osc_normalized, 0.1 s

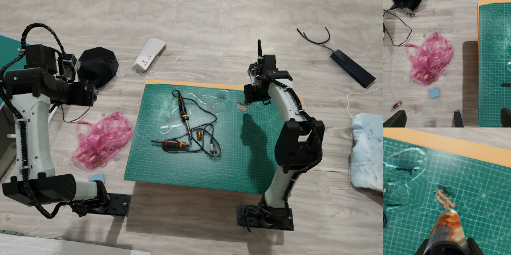R 456 -246 129, 37 10 -92, 24 -97 -1, 37. L 280 358 302, 46 0 -89, 2 -100 1, 94. Camera -133 -30 942, 46 2 -89, 8 -100 2

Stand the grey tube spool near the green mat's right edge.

[0.029, -0.112, -0.064, 0.002, 0.001, -0.043, 1.00, 0.000, 0.000, 0.000, 0.000, 0.000, 0.000, -1.00]
